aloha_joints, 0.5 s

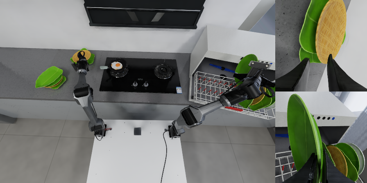R joints -71 78 -107 25 58 -40, 197 -607 386, 62 -71 -34, -63 -71 33, 7. L joints 16 112 -97 12 29 -111, 530 476 112, 71 35 -61, 54 29 79, 26. Camera -177 6 865, 48 0 -88, 1 -100 1
[0.281, 1.950, -1.692, 0.209, 0.504, -1.934, 0.26, -1.239, 1.358, -1.865, 0.443, 1.013, -0.705, 0.07]

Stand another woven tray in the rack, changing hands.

[0.305, 2.031, -1.726, 0.270, 0.468, -1.972, 0.26, -1.321, 1.511, -1.888, 0.487, 0.979, -0.833, 0.00]
